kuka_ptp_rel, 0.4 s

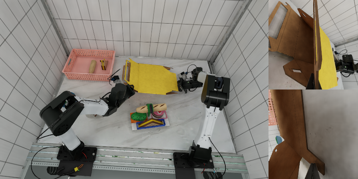R joints -9 135 93 -44 -54 2, 458 -236 13, 16 79 -59, -6 -58 -81, 0. L joints -41 95 40 35 -13 -62, 370 32 129, 83 -43 -35, 1 -62 78, 2. Camera -145 0 856, 56 3 -83, 5 -100 1

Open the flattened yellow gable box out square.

R: PTP_REL {A1 0.05, A2 -0.01, A3 -0.04, A4 0.38, A5 -0.08, A6 0.12}
L: PTP_REL {A1 -1.95, A2 3.04, A3 15.61, A4 -20.73, A5 -7.42, A6 9.74}
L: GRIP(0.0)
